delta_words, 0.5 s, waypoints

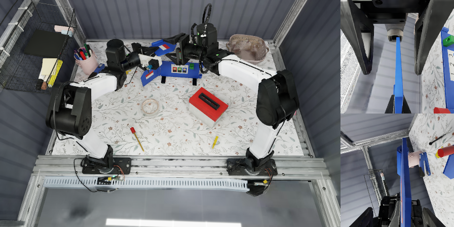R -19 580 620, -85 26 46, 12 94 -32, 58. L -67 594 624, 79 10 60, 12 94 -31, 4. Camera 840, -1 88 47, 100 1 0

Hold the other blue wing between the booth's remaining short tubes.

R left 3 down 1 near 1 tipaway 0 close 1 L right 0 tipaway 0 close 4
